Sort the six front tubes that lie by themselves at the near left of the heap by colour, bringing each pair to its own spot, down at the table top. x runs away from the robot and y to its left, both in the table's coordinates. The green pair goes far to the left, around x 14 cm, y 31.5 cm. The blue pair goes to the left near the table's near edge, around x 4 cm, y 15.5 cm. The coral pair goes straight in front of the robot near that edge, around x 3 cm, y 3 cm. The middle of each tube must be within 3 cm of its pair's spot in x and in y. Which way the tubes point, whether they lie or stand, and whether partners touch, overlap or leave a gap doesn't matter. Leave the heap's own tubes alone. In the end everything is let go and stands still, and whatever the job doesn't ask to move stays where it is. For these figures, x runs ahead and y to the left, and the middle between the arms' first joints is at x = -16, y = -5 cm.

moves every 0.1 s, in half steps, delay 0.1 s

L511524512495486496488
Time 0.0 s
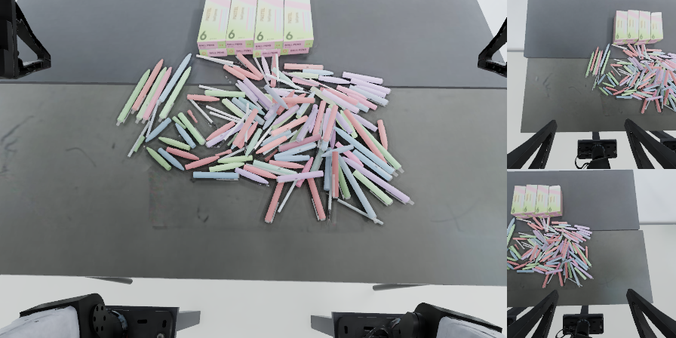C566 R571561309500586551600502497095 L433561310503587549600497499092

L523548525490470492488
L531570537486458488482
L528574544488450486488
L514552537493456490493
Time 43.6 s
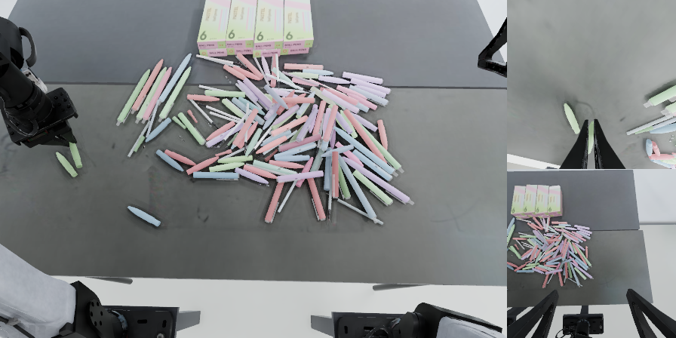C566 R571561309500586551600502497095 L410630323500600503584498554009

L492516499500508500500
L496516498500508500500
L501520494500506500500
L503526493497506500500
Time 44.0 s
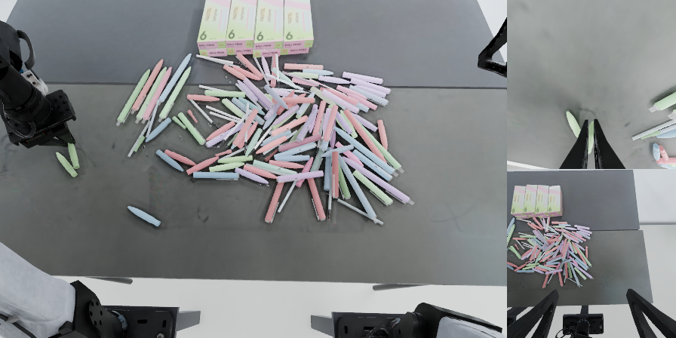C566 R571561309500586551600502497095 L408631324500600504586498551009

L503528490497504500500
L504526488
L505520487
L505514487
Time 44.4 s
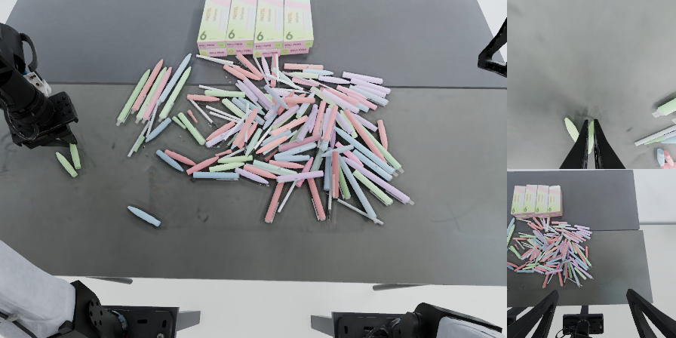C566 R571561309500586551600502497095 L408633324500600505587498549009

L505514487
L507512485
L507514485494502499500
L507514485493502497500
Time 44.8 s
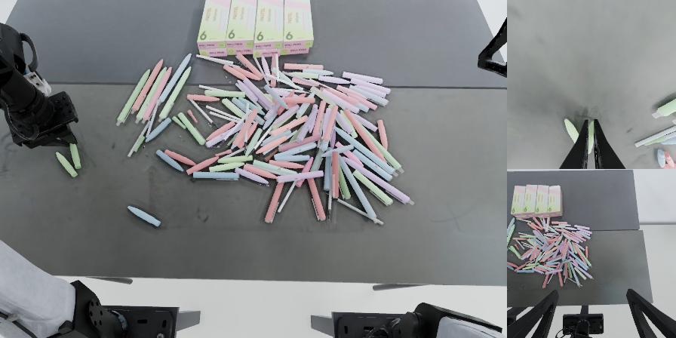C566 R571561309500586551600502497095 L408633324499600505587498549009

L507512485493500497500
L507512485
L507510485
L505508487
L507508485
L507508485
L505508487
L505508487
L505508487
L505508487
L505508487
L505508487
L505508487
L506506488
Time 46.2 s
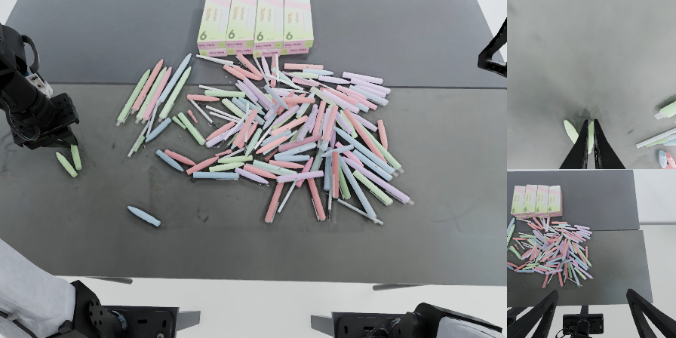C566 R571561309500586551600502497095 L408634324500600504587498549009

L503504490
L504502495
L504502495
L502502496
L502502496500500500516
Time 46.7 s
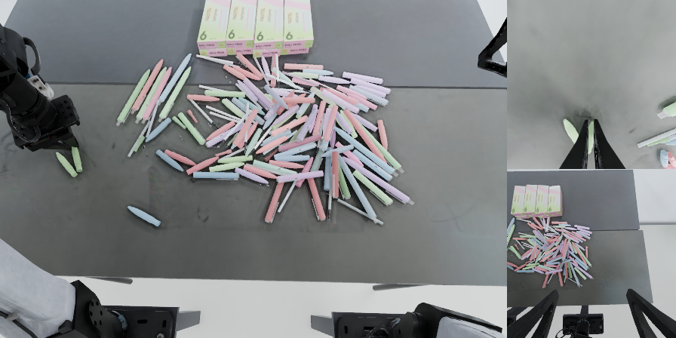C566 R571561309500586551600502497095 L408634323500600503587498549009

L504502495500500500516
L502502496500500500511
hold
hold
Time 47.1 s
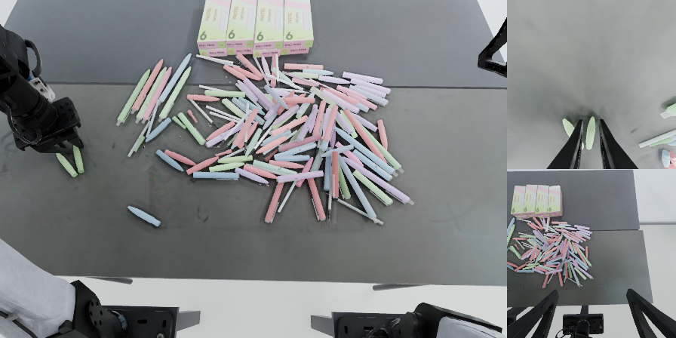C566 R571561309500586551600502497095 L409635322501600502587498549024

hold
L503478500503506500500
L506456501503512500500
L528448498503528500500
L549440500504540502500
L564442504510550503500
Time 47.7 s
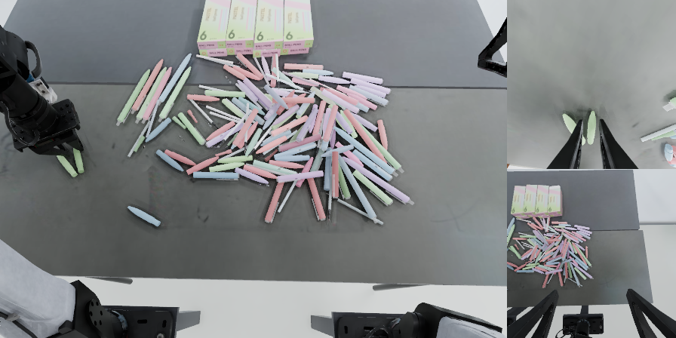C566 R571561309500586551600502497095 L411633321502600500591498542024

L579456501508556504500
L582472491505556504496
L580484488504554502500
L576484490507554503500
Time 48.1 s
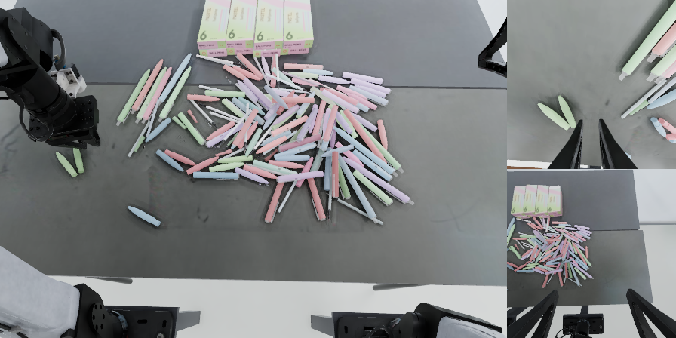C566 R571561309500586551600502497095 L424629321502600502599498515021

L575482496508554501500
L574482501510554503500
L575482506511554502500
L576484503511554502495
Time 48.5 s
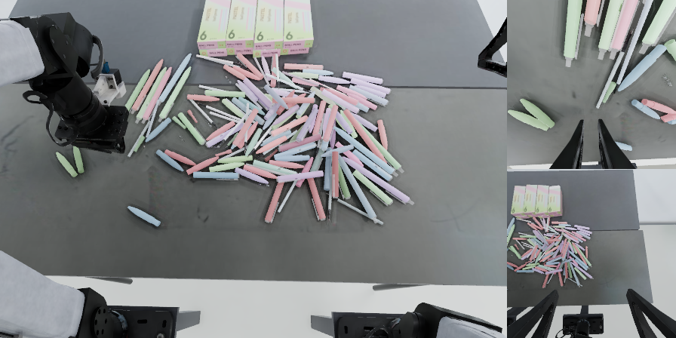C566 R571561309500586551600502497095 L439629318502600501599498484020

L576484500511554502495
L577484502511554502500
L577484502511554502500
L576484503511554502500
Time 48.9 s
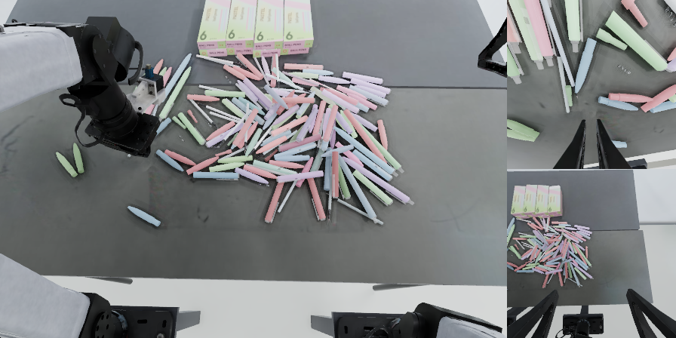C566 R571561309500586551600502497095 L450629317503600501592498461016

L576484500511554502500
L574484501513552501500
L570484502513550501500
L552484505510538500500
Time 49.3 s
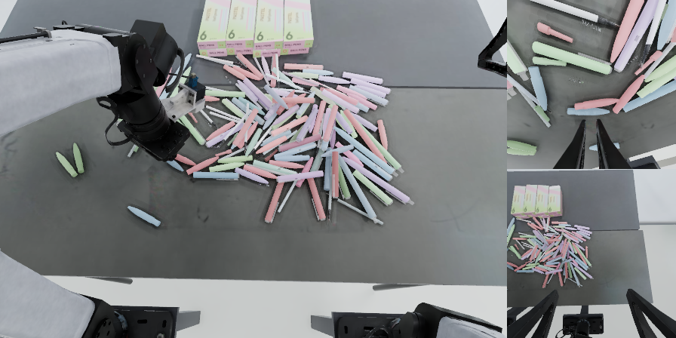C566 R571561309500586551600502497095 L464629316503600502576499435016

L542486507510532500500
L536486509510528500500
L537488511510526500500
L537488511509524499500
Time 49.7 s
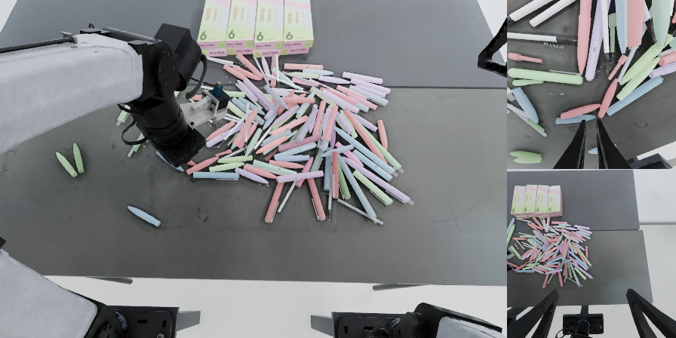C566 R571561309500586551600502497095 L469629314503600502568500426016

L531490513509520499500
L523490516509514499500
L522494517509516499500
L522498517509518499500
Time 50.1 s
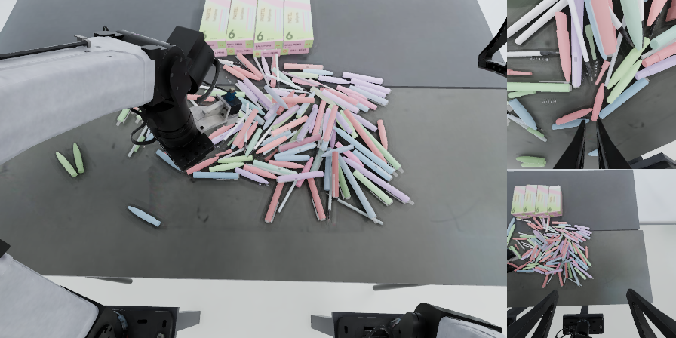C566 R571561309500586551600502497095 L472629314503600503562500422016

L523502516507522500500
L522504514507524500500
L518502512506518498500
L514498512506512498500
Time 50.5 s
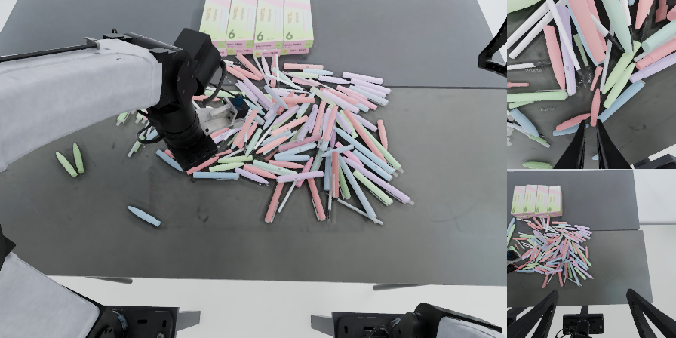C566 R571561309500586551600502497095 L474630315504600504554501416016

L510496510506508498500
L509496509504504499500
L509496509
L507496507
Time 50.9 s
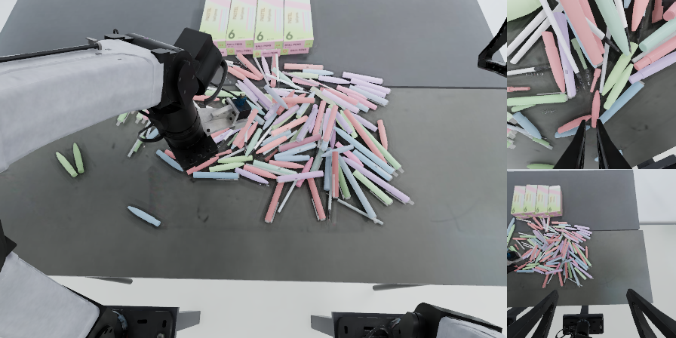C566 R571561309500586551600502497095 L474630315504600504553501415016

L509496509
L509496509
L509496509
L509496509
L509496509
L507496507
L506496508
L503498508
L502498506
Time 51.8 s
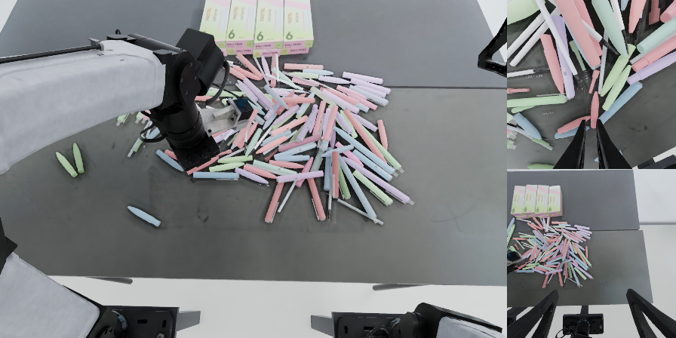C566 R571561309500586551600502497095 L474630315504600504553502415016

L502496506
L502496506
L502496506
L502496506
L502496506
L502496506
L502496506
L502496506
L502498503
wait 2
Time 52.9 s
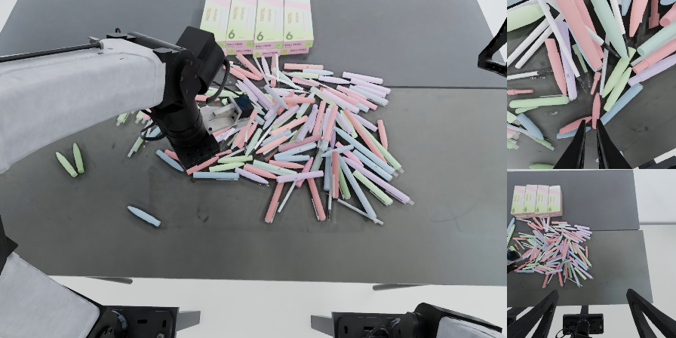C566 R571561309500586551600502497095 L475630316504600505552502415016

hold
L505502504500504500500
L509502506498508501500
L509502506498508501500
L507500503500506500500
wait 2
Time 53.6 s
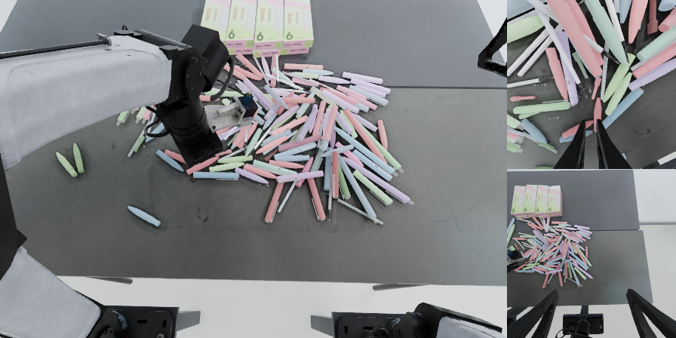C566 R571561309500586551600502497095 L476630317504600505550503413016

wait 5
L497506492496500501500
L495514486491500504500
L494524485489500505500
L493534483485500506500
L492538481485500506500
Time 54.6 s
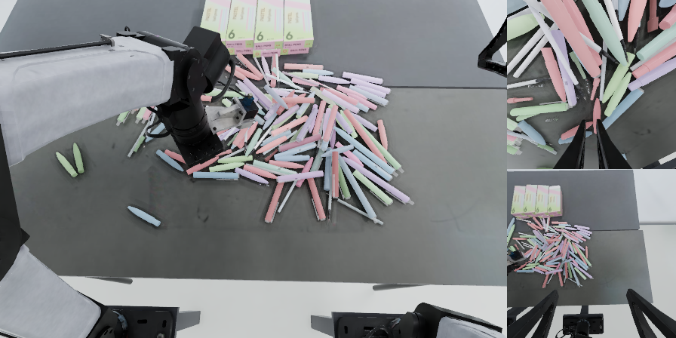C566 R571561309500586551600502497095 L476632316503600503549501413016

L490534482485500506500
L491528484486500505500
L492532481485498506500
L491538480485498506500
